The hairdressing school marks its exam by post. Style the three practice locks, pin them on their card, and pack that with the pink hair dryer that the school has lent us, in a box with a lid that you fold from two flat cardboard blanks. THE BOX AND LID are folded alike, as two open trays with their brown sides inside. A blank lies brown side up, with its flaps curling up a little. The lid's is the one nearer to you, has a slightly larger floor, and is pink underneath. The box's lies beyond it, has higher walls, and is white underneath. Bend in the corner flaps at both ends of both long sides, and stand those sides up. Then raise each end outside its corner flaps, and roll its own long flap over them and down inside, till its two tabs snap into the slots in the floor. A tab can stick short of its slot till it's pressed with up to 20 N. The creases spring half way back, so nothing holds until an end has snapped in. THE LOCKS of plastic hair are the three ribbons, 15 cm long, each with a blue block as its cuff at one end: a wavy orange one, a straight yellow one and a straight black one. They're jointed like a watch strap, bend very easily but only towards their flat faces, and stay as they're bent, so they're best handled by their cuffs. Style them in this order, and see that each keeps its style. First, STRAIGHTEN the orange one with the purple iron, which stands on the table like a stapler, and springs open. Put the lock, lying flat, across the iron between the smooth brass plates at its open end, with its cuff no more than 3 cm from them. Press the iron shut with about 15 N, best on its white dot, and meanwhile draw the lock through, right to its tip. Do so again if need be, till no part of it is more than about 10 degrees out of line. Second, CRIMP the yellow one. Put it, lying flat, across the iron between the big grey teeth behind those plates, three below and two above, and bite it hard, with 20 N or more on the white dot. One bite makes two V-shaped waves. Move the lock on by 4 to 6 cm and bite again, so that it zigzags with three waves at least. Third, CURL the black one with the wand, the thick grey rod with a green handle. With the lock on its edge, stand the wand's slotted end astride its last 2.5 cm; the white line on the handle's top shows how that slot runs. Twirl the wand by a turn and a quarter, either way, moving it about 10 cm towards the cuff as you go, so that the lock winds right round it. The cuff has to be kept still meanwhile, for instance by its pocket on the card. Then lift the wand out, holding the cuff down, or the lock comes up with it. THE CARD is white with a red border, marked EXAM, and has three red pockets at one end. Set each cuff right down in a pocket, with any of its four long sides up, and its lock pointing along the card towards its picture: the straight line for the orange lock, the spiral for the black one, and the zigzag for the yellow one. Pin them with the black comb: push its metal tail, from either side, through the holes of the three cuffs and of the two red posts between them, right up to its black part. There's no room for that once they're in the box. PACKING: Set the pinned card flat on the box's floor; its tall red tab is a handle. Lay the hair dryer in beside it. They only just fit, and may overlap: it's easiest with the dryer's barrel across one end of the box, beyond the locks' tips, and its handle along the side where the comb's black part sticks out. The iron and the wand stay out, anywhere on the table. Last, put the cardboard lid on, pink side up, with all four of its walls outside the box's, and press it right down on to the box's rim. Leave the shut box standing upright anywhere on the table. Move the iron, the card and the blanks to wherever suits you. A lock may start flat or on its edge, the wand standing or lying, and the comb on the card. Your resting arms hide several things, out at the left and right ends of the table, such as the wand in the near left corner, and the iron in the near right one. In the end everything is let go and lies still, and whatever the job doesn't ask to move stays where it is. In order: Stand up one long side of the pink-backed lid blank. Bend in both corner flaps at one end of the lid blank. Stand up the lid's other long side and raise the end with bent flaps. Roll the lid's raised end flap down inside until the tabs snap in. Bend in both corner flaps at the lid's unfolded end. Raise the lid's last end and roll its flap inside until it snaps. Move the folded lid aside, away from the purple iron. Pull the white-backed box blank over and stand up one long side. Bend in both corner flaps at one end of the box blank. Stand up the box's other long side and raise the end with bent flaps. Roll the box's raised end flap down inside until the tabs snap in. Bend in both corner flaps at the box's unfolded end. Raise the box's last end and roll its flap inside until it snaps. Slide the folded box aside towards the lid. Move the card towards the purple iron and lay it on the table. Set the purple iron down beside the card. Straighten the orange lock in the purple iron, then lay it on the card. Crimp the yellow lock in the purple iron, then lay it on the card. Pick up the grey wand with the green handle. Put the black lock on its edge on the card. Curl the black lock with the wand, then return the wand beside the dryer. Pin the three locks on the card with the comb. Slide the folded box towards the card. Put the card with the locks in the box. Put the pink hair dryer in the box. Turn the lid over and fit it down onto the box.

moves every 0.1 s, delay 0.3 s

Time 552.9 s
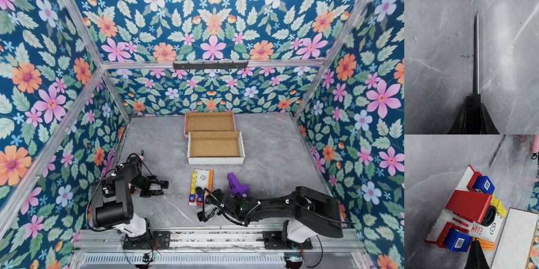C552 R502717323446567551463427557000 L444723328546588493487499401016

R501497499 L513493498502499497490
L514493497502499497490
L511493498502498497490
L508493499501498496490
